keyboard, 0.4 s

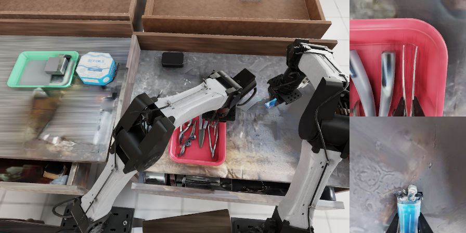R 351 705 409, 0 100 0, 46 0 -89, 22. L 125 689 338, 4 98 19, 99 -2 -13, 10. Camera 704, -3 90 45, 100 3 0

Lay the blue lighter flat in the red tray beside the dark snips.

R> x10 L> f1 x10
